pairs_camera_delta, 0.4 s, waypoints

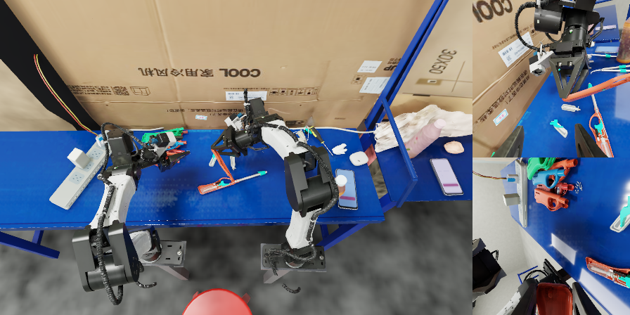R -64 -28 930, -85 31 43, 52 44 73, 33. L -167 -36 859, 85 -31 42, 43 88 -21, 50. Camera 951, 2 -48 -88

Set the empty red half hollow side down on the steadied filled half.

R: position x=+3 y=-24 z=-14 rotation rx=-41.7 ry=-3.7 rz=+21.5 grip=-7 | L: position x=+51 y=-3 z=-2 rotation rx=+22.5 ry=+10.1 rz=+15.2 grip=+1
